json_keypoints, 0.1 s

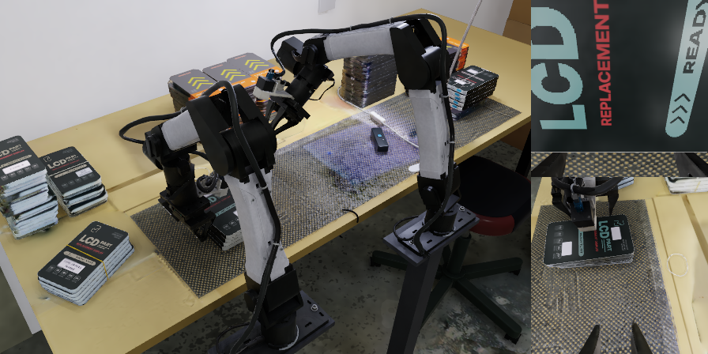R 378 -44 160, 5 76 -65, 100 -8 -2, 21. L 330 215 35, 0 -8 -100, -100 -8 0, 85. Camera -434 589 816, 63 -48 -61, -61 -79 -1
{"right": {"points": [371.8, -135.1, 238.0, 357.4, -42.2, 160.6, 398.6, -45.5, 160.0]}, "left": {"points": [330.1, 223.9, 154.4, 278.0, 210.7, 35.0, 382.4, 218.6, 34.5]}}

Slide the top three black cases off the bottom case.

{"right": {"points": [371.7, -135.1, 238.0, 356.8, -42.2, 160.6, 398.8, -45.5, 160.0]}, "left": {"points": [327.5, 221.4, 151.8, 273.2, 212.2, 32.9, 378.2, 220.3, 30.9]}}
